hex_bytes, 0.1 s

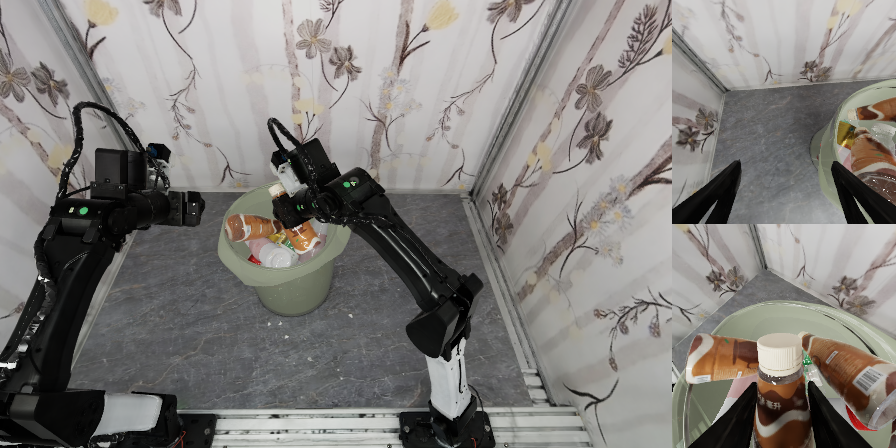R -95 552 504, -51 71 48, 75 10 65, 47. L -320 524 491, 6 66 75, 100 0 -8, 89. Camera 869, 2 77 64, 100 -2 0

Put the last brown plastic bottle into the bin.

800800800800800800E8C800800800800800800000
